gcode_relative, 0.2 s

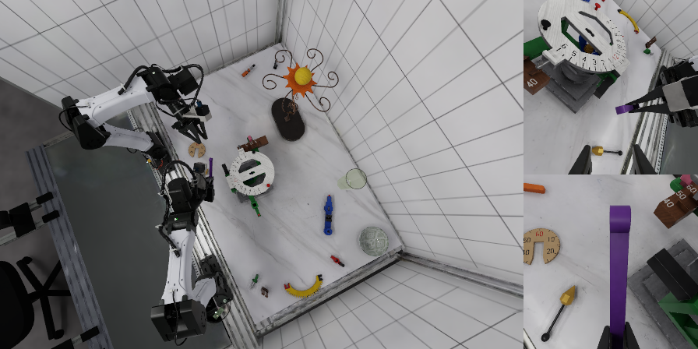R 172 59 136, 51 48 -71, 76 -64 11, 10. L 220 189 224, 13 -85 -50, -74 -42 52, 32. Camera 297 -149 976, 8 16 -98, 89 -45 0

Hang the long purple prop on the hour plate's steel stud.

T1 G91 G1 X5.6 Y18.6 Z8.3 A5.4 B-1.7 C-5.5 S0.0
T2 G91 G1 X0.0 Y0.0 Z0.0 A0.0 B0.0 C0.0 S32.0
